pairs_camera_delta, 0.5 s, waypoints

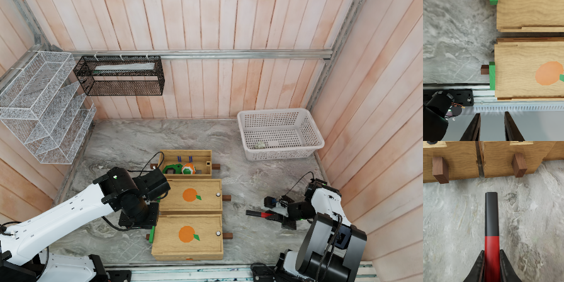R 208 270 818, -67 34 66, 16 -80 57, 17. L -201 257 693, 1 63 78, 100 -1 0, 25. Camera 882, 0 -63 -77

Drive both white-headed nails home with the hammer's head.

R: position x=+59 y=-34 z=+49 rotation rx=+0.2 ry=+3.9 rz=+2.5 grip=-17 | L: position x=+0 y=+0 z=+0 rotation rx=+0.0 ry=+0.0 rz=+0.0 grip=+1
